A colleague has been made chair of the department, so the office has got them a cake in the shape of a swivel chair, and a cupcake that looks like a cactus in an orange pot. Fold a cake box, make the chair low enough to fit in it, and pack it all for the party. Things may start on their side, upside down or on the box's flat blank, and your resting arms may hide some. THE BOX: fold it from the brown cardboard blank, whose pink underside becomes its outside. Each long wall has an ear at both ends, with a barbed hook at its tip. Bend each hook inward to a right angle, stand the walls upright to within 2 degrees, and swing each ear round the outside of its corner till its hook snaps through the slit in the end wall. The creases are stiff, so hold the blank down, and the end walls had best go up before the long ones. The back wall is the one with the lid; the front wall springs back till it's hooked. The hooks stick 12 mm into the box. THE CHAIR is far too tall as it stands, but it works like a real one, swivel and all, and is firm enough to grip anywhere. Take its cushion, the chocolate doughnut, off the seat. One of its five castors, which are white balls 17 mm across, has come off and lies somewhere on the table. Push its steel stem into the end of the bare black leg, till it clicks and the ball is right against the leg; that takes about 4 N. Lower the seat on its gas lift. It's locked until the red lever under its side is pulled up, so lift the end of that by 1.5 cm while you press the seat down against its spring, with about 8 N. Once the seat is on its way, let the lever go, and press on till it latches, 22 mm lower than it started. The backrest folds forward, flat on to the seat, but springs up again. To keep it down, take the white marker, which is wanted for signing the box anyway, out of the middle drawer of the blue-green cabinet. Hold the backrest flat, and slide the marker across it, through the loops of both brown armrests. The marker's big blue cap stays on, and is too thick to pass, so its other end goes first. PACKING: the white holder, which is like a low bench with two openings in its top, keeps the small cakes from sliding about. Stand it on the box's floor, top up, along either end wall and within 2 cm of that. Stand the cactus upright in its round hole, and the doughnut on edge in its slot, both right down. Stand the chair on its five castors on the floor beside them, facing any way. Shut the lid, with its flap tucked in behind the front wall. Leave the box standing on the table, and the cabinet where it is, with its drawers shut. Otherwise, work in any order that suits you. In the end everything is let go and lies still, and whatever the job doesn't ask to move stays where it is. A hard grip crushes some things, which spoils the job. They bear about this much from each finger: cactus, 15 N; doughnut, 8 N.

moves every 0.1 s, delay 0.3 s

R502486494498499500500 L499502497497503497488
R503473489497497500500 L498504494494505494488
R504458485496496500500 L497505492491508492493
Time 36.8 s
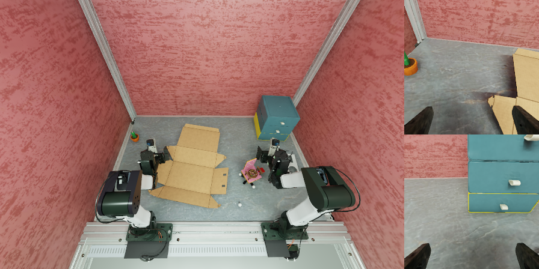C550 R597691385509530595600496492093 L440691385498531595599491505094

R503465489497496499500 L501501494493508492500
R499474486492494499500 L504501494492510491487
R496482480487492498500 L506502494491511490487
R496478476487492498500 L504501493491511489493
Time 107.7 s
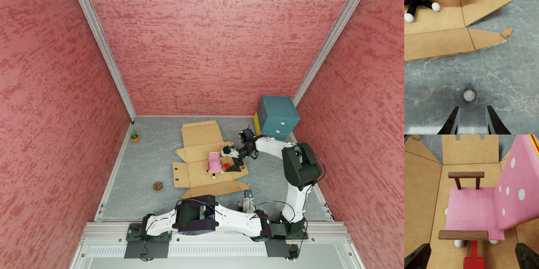C550 R532699364425565487484501599093 L551706309501574568600497501032

R499497500 L496499500
R500497501 L496499500
R500497501 L496499500
R500497501 L497499500
R500497501 L498499500
R500497501
R500497501
R500497501
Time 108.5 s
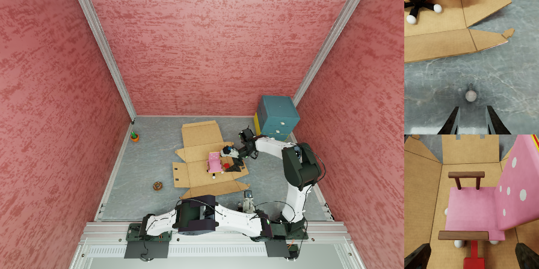C550 R532699364425565487484501599093 L551706309500573568600499501032

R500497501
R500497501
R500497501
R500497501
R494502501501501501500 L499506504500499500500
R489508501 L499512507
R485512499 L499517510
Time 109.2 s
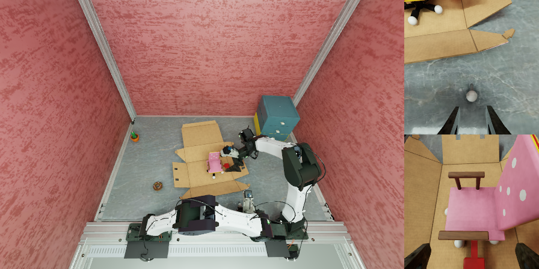C550 R532699364425565487484501599093 L551705309500573568600500501032

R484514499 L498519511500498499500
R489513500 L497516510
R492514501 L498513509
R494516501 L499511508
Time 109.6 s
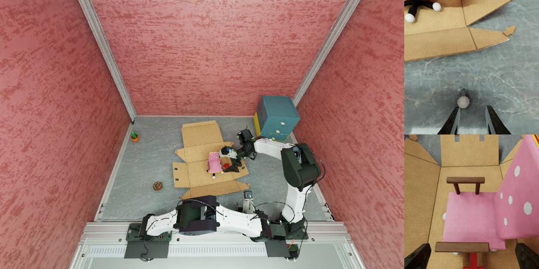C550 R529700363424564488484499599093 L551708310500573568600499501032

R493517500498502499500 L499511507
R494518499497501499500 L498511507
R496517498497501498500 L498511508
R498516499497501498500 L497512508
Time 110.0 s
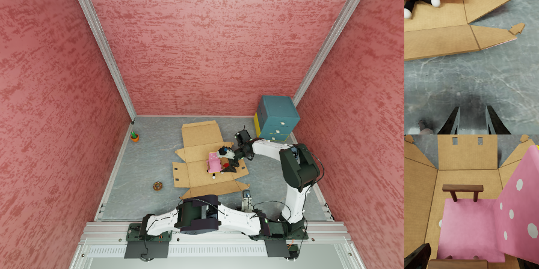C550 R526700364424564490484497599093 L551710311500573568600498503032

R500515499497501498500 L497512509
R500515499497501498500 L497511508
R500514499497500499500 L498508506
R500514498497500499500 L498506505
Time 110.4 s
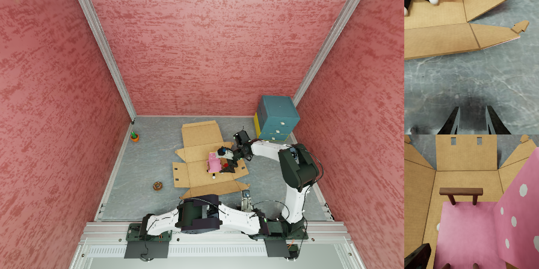C550 R525701364424564490485497599093 L551712312500573568600498503032

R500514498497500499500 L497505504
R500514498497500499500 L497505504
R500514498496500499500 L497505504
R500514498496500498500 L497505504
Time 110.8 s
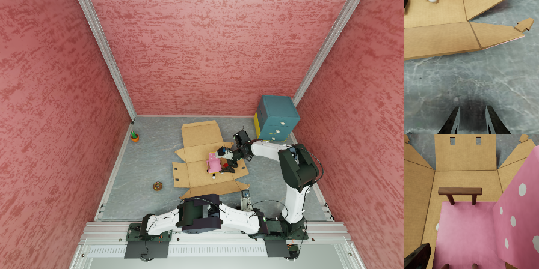C550 R525701364424564491485497599093 L551714313500573568600498503032

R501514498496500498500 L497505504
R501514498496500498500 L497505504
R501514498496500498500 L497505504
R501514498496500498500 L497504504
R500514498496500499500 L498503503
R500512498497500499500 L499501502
